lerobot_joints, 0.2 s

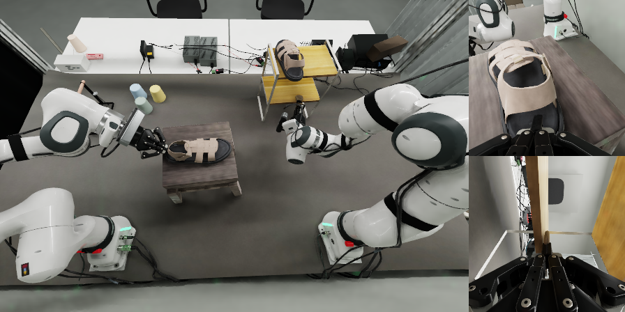R joints 10 21 17 -142 -139 103 73, 608 -378 171, 97 -23 -6, 6 -1 100, 3. L joints -76 -52 50 -162 -17 140 86, 269 216 305, -20 -75 -63, -96 28 -2, 1. Camera -22 -8 932, 40 -3 -92, -2 -100 2
{"right_j1.pos": 10.2, "right_j2.pos": 21.0, "right_j3.pos": 17.0, "right_j4.pos": -141.8, "right_j5.pos": -138.8, "right_j6.pos": 103.0, "right_j7.pos": 72.9, "right_grip.pos": 4, "left_j1.pos": -75.5, "left_j2.pos": -51.6, "left_j3.pos": 50.3, "left_j4.pos": -161.8, "left_j5.pos": -17.3, "left_j6.pos": 140.3, "left_j7.pos": 86.1, "left_grip.pos": 1}

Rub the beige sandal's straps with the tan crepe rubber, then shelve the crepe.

{"right_j1.pos": 11.1, "right_j2.pos": 14.8, "right_j3.pos": 20.0, "right_j4.pos": -146.7, "right_j5.pos": -133.6, "right_j6.pos": 103.7, "right_j7.pos": 71.7, "right_grip.pos": 0, "left_j1.pos": -76.7, "left_j2.pos": -48.9, "left_j3.pos": 52.1, "left_j4.pos": -161.9, "left_j5.pos": -17.1, "left_j6.pos": 141.4, "left_j7.pos": 87.0, "left_grip.pos": 0}
